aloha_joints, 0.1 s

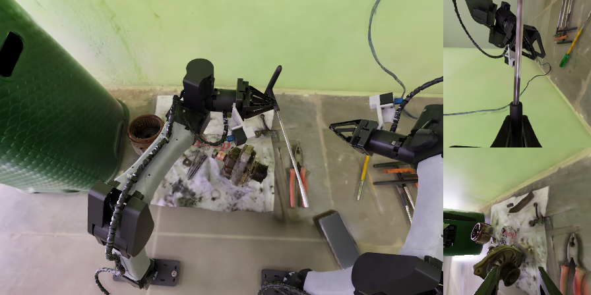R joints -26 106 102 -67 -54 -6, 415 -281 251, 53 65 -55, 7 -68 -73, 42. L joints -19 117 97 14 70 93, 439 -92 313, 1 -100 -3, -4 3 -100, 13. Camera 148 2 756, 35 4 -93, 8 -100 -1
[-0.338, 2.040, 1.695, 0.251, 1.223, 1.618, 0.14, -0.453, 1.844, 1.780, -1.175, -0.948, -0.105, 0.45]

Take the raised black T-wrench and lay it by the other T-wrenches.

[-0.338, 2.040, 1.695, 0.251, 1.223, 1.618, 0.00, -0.372, 1.723, 1.677, -1.124, -1.190, 0.116, 0.45]
